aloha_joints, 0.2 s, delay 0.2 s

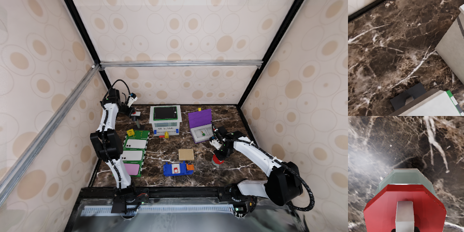R joints 21 76 53 -67 0 -6, 191 -233 98, 0 0 -100, 46 -89 0, 12. L joints 13 114 110 -58 24 40, 485 341 212, 51 -31 -80, -54 -84 -2, 0. Camera -130 60 887, 64 -1 -76, -1 -100 0
[0.226, 1.988, 1.919, -1.014, 0.421, 0.689, 0.00, 0.368, 1.321, 0.923, -1.172, 0.008, -0.103, 0.12]

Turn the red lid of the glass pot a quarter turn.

[0.225, 2.001, 1.960, -1.088, 0.412, 0.693, 0.00, 0.364, 1.327, 0.916, -1.152, 0.006, -0.107, 0.05]
